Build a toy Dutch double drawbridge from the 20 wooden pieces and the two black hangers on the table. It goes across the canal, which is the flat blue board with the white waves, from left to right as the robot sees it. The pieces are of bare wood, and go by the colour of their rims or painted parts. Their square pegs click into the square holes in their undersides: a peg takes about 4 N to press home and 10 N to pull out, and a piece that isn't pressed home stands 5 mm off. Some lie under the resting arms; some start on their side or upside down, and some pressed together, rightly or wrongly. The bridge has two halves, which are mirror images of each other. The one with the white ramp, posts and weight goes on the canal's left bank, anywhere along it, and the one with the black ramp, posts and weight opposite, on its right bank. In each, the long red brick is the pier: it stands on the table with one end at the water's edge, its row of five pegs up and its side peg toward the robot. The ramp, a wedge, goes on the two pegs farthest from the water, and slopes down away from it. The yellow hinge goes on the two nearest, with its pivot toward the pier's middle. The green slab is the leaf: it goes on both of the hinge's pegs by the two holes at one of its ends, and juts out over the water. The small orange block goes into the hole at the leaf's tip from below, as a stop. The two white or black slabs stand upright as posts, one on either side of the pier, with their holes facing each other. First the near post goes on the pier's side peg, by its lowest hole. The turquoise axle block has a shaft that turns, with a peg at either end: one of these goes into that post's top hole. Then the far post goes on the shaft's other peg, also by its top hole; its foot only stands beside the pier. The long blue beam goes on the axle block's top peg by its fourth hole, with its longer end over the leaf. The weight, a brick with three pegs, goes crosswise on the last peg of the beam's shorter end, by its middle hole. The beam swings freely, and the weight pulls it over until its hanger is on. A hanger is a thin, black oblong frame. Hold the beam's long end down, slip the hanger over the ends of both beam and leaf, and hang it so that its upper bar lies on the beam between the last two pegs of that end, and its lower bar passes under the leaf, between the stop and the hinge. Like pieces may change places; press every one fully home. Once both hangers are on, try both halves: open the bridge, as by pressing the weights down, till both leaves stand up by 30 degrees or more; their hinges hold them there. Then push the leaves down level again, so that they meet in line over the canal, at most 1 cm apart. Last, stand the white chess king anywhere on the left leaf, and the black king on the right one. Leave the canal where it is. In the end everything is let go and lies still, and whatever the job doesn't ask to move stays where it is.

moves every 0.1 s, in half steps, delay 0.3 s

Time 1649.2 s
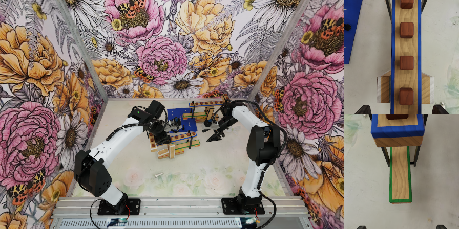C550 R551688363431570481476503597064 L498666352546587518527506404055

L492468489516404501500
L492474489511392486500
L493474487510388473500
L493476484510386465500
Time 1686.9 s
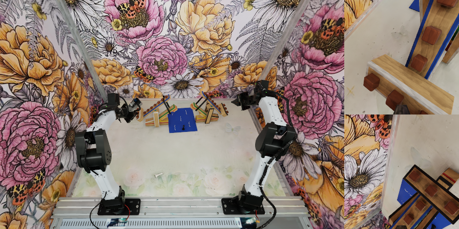C550 R599668417457567560527573437000 L447681404545569557563520425000

R412400460545436441500 L490480484493502499500
R420384459552436439500 L500502480490502499500
R425382456555438439500 L501504482490502499500
R427396455554438438500 L501502484493500499500
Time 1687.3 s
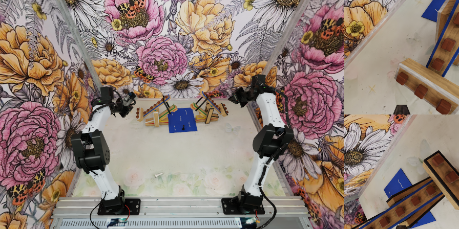C550 R587660414456570557560570461000 L443672406544567560563524427000

R425410456551440438500 L501502487493500499500
R427426463551440438500 L501500487493500499500
R428434467554442438500 L501500487493500499500
R428446476554442438500 L501500487493500499500
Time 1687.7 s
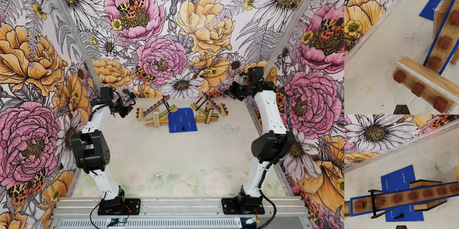C550 R575643409457566562585553502000 L443673405544567559563524426000

R429452483557444438500 L501502487493500499500
R425466496560444438500 L501500487493500499500
R424478505562446438500 L500500489
R419490515565448438500 L500498492
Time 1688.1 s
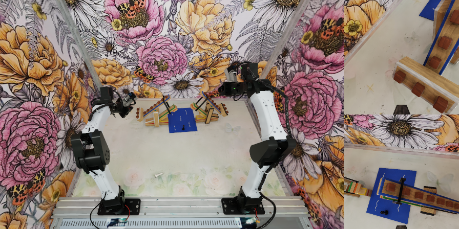C550 R563635404457563565590522538000 L443673405544568559563523426000

R417492521569448439500 L500496492
R411498524571450441500 L500496492
R407502528575452442500 L500496492
R401514525578454442500 L499496493
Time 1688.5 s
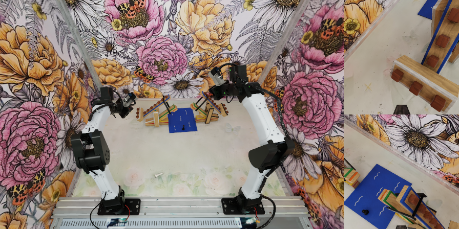C550 R550637404456560567575483564000 L443673404544568558563522426000

R395524522581454445500 L499496493
R395530511584456445500 L501496493
R395528505586458448500 L499496493
R400524490589460451500 L499496493
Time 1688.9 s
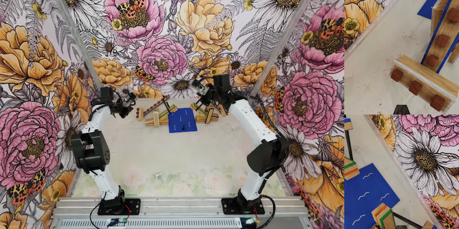C550 R534648405453554570544445571000 L443673404545568558563522425000

R402516481591462455500 L499496493
R415506474585468461500 L499496493
R425496473579472466500 L499496493
R439484496565482478500 L500496494
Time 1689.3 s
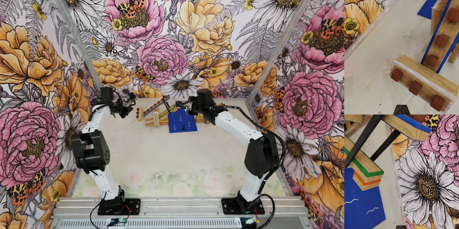C550 R518664402449546573506417556000 L443673404545568558563522425000

R448486515551490486500 L500494497
R466488523534496497500 L500492500
R480500517520500500500 L499492501
R487492510513500504500 L499492501
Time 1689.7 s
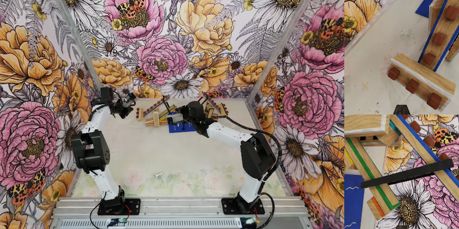C550 R507666398444532577484405528000 L443674403545569556563520425000

R489486506510500507500 L499492501
R489490503507500507500 L499492501
R489494503506500506500 L499492501
R490494501506500506500 L499492501
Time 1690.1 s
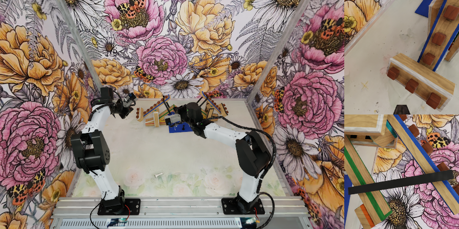C550 R506667400445529578482404522000 L443674403545569556563520425000

R490496501503502506500 L499492501
R490496501503502506500 L499494501
R490496501503502506500 L499494501
R490496501503500506500
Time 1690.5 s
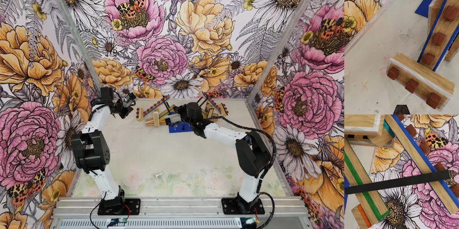C550 R506666400445528578481404521000 L443673403545569556563520425000

R489496500503500506500
R489496500503500506500
R489496500503500506500
R489496500503500506500
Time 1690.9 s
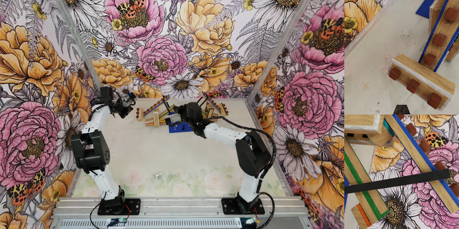C550 R506666400445528579481404521000 L443673404545569557563521425000

R489496500503500506500
R489496500503500506500
R490500501503500506500
R496502501
R500504503
R500504503
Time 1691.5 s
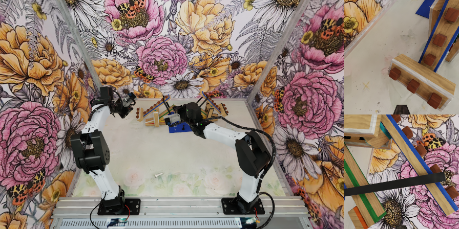C550 R505665400444526579482404519000 L443673403545569557563521425000

R501506501
R501508501
R501508501
R501508501
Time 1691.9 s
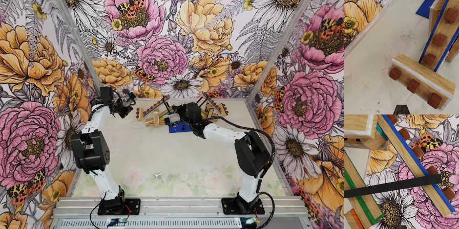C550 R505665400444525579483403518000 L443673404545569557563521425000

R491516514494502503500
R483524528493500501500
R473526541494500503500
R473522544
R491526531
R510530518
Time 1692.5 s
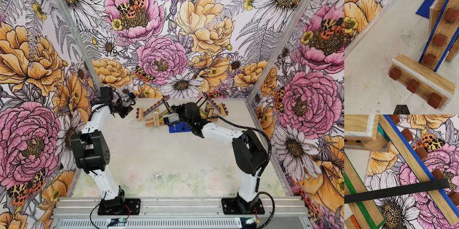C550 R502668404444526579483403519000 L443673404545569557563521425000

R520526509
R525522506
R538536507494502500500
R547546507493502499500
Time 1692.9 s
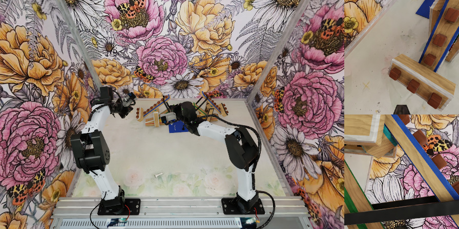C550 R500671407444526579483403520000 L443673404545569557563521425000

R548552506492502497500
R548556503492502497500
R545556500492500497500
R541554499494500497500
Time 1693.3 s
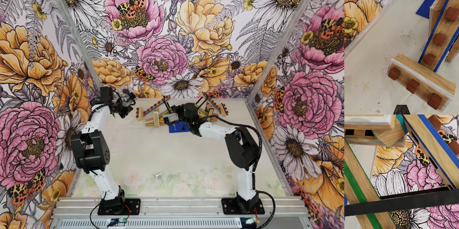C550 R505675408445527579484404521000 L443673404545569557563521425000

R537550497494498497500
R534548497
R533550499
R531556500
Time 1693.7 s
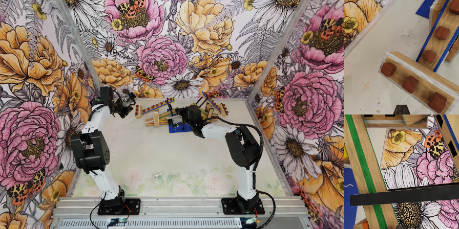C550 R511681409446529579483404524000 L443673404545569557563521425000

R530560499
R528560497
R527556496496496499500
R524554496
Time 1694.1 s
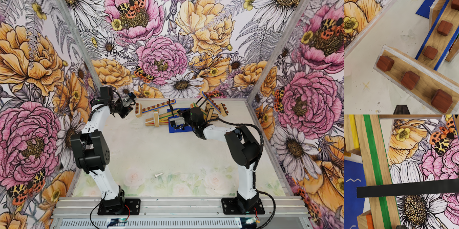C550 R515686409446529579483404524000 L443673404545569557563521425000

R518542496
R517540497
R516538496
R516538496
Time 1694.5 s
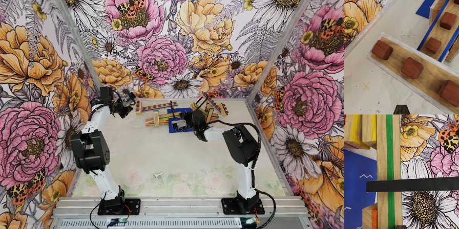C550 R517693409446530579483404524000 L443673404545569557563521425000

R516538496
R514536494
R514534494
R514534494
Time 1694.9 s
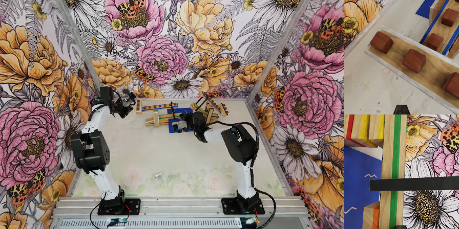C550 R518695409445529579484404524000 L443673404545569557563521425000

R514534494494498497500
R513528496496498499500
R513520496
R513518496
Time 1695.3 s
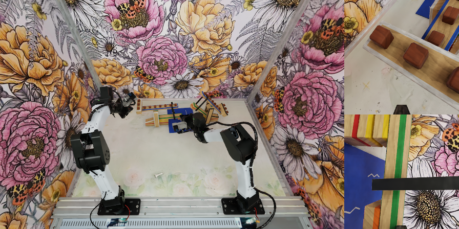C550 R518696409445528579484404523000 L443673404545569557563521425000

R513518496
R513518496
R513518496
R510516496
R506512497
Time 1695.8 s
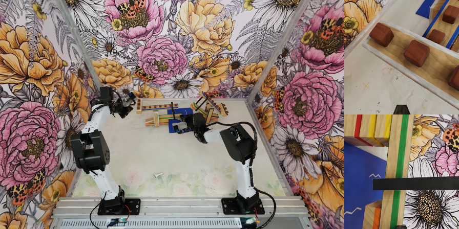C550 R518697409445528578484404523000 L443673404545569557563521425000

R504512496
R503512497
R503512497
R503512497
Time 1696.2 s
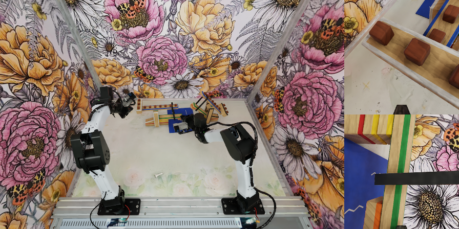C550 R519697409444528578484404523000 L443673404545569557563521425000

R503512497
R503512497
R503512497
R503512497
R503512497
R503512497
R503512497
R503512497
R503510497
R503512497
R503510497
R503510497
R501510499
R501510499
R501510499
R501500499499500499500
R500492500500500500500
R500486500
R500480500
R509454486 L499466490
R518426473 L499432482
R519410431497506500500 L509392472503502506500
R509392398497510503500 L523370460504506513500
R492384376500516506500 L568404480511514534500
R475386364500520508500 L606450505517520554500
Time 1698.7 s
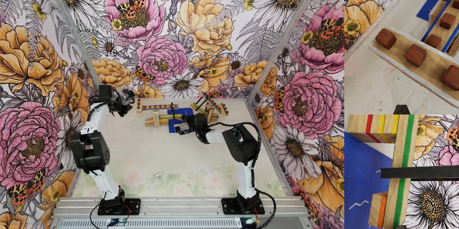C550 R522696404446534577481406528000 L443664403544568559563523426000

R485406360499526507500 L637502527521522567500
R507426363496534507500 L633524546527516569500
R536440369499540504500 L616526557535508567500
R551446370501542504500 L613518568542502562500
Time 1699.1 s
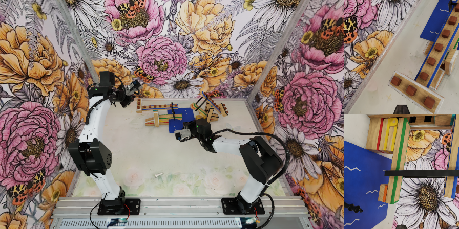C550 R520685380449538577481408533000 L461645401541566563547543423000

R572452374504542504500 L616510563548498557500
R587456380508542506500 L626500553551496551500
R605462390514544506500 L630492537552494544500
R616468396520544506500 L630490526551492540500
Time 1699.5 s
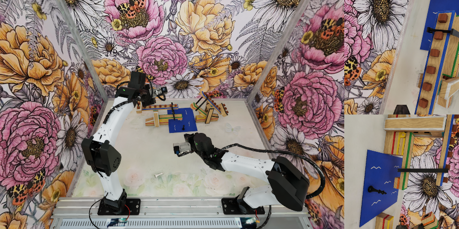C550 R524680356460542582482409538000 L485646404531565570522566428000

R619474415524542507500 L629494513549488533500
R619476432525540509500 L629494502549486527500
R586478468520532509500 L627498489549484521500
R555476490514526509500 L626504476547484519500
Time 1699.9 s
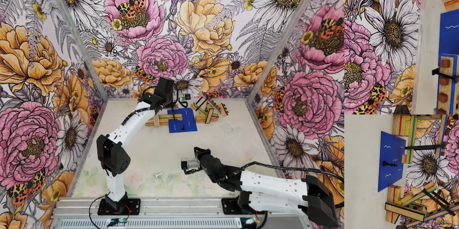C550 R537678336471537588486407534000 L510643402526553581503583445000

R528476503511518509500 L617540479542482514500
R516478504508512509500 L610576483535480513500
R508476503507510510500 L576626517524480510500
R506474503506508511500 L548652545516480507500
